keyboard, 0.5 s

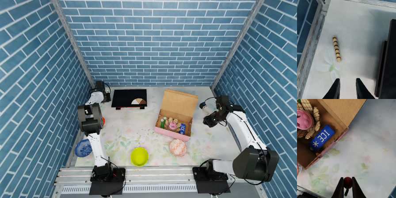R 379 721 408, -15 95 27, 86 -1 51, 14. L -351 796 657, -20 84 50, 96 6 28, 27. Camera 889, 1 77 64, 100 -1 0

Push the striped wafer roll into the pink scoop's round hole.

R> x7 L> a29 f29 w12 i3 q7 l1
